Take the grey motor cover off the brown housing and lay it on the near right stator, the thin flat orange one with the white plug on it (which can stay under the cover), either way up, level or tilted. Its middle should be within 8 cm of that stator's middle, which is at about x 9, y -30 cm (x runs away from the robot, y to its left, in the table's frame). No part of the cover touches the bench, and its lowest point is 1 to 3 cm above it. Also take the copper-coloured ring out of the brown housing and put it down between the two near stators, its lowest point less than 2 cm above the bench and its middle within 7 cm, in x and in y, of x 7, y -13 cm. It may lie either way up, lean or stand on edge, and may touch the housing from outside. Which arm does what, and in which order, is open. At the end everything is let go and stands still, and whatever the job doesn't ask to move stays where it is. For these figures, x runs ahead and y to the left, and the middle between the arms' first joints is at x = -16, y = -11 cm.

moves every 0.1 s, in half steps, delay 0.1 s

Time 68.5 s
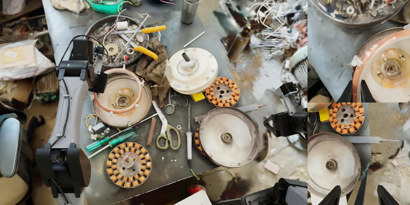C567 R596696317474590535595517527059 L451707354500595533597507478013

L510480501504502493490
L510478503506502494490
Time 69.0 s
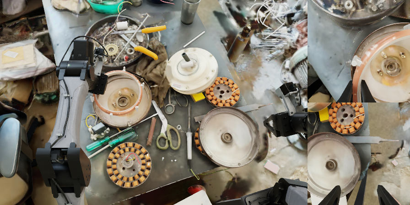C567 R596696317474590535595517527059 L451707354501595532597507478013

L555482473505514491490
L576478459507520492490
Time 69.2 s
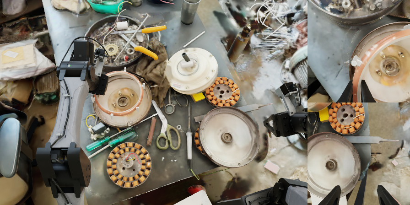C567 R596696317474590535595517527059 L452709352502595530597505477013

L590458462514524490490
L594440469520526490490
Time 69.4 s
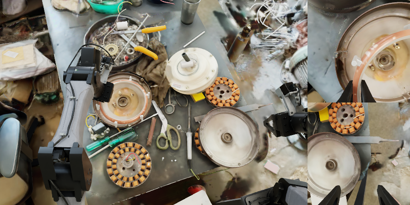C567 R596696317474590535595517527059 L460714345505597524596502471013

L590436476523526488490
L584444474523526488490
